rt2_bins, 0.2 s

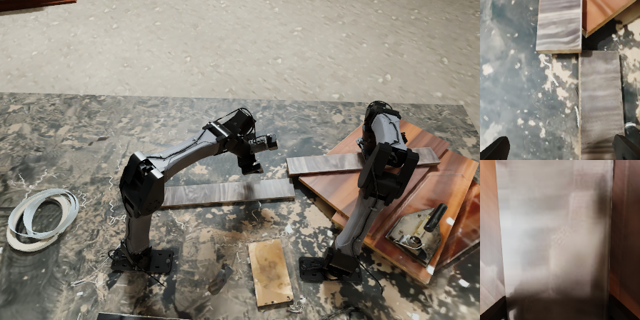R 397 -509 69, -9 -38 -92, -99 -8 13, 79. L 337 -67 133, 11 -58 -81, -99 -15 -3, 92. Camera -116 -23 897, 51 2 -86, 4 -100 0

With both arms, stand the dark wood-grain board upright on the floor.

0 126 141 127 129 128 129 101 130 105 126 125 125 123 0
